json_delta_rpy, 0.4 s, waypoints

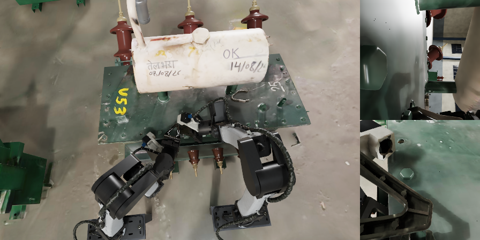R 341 -38 12, 16 88 -45, 98 -20 -6, 15. L 335 -20 19, 92 -36 -17, 15 -8 98, 77. Camera 58 -22 803, 38 -2 -92, -10 -100 -1

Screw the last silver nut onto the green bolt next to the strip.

{"right": {"position": {"x": 1.7, "y": -0.9, "z": -1.5}, "rotation": {"roll": -1.7, "pitch": 1.4, "yaw": -20.5}, "grip": 0.00}, "left": {"position": {"x": 0.0, "y": -6.2, "z": 14.6}, "rotation": {"roll": -2.2, "pitch": -2.0, "yaw": -1.7}}}
